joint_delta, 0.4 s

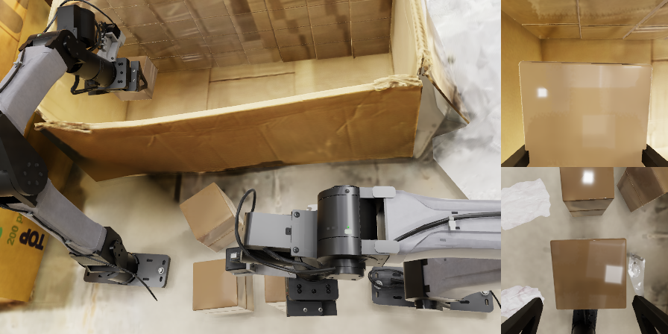R joints 91 60 66 -76 -1 -5, -13 -103 211, -3 33 -94, 99 11 0, 92. L joints 4 101 84 -53 2 3, 403 333 139, 32 0 -95, 1 -100 1, 78. Camera -115 -204 853, 38 27 -88, 10 -96 -25

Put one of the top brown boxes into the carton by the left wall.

R481489478509489468500 L499521479541498499485
